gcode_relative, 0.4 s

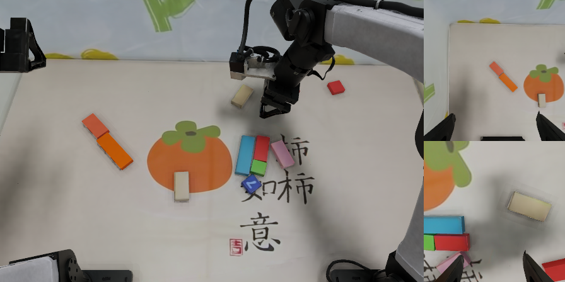R 373 -84 75, 0 28 -96, 97 -23 -7, 66. L 275 319 310, 43 -3 -90, -2 -100 2, 92. Camera -3 45 619, 45 -1 -89, 0 -100 2

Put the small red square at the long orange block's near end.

T1 G91 G1 X33.3 Y-102.2 Z1.3 A-2.5 B-0.4 C13.5 S66.3
